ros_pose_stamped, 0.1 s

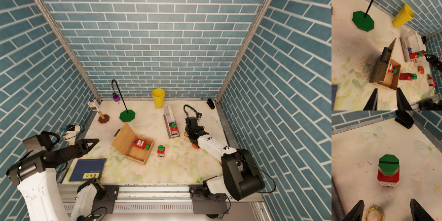R 380 -278 111, 73 -32 -60, -41 -91 -2, 68. L 186 284 270, 70 -42 -57, -1 -81 58, 26. Camera -58 -60 801, 64 -1 -77, -1 -100 1
right_pose: {position: {x: 0.3796, y: -0.2781, z: 0.1106}, orientation: {x: 0.874, y: -0.192, z: 0.437, w: 0.086}}
right_gripper: {position: 0.0682}
left_pose: {position: {x: 0.1857, y: 0.2837, z: 0.2703}, orientation: {x: 0.880, y: 0.111, z: 0.363, w: 0.285}}
left_gripper: {position: 0.0264}

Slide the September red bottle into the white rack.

right_pose: {position: {x: 0.3870, y: -0.2820, z: 0.1136}, orientation: {x: 0.861, y: -0.223, z: 0.440, w: 0.119}}
left_pose: {position: {x: 0.1857, y: 0.2835, z: 0.2704}, orientation: {x: 0.880, y: 0.111, z: 0.363, w: 0.285}}
left_gripper: {position: 0.0262}
